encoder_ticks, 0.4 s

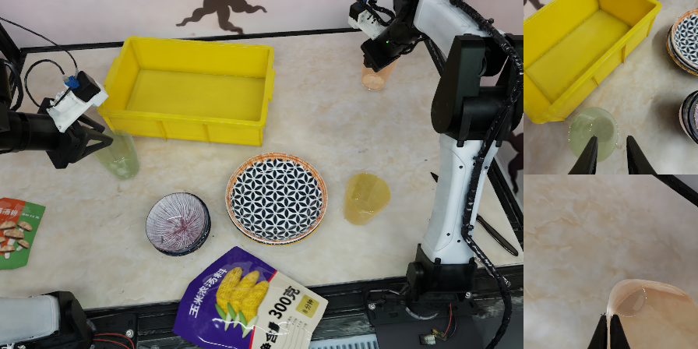R joints -6 128 111 -49 -11 -35, 529 -330 90, 40 14 -90, 50 -86 9, 5. L joints 7 78 61 -48 40 60, 313 241 174, 41 -58 -71, -86 -51 -8, 25. Camera -117 -1 715, 50 -6 -86, -11 -99 0
1985,3505,3311,1491,1924,1649,5,2129,2933,2736,1504,2499,2731,25

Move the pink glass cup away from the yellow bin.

1985,3507,3317,1482,1924,1649,25,2129,2933,2736,1504,2499,2731,26
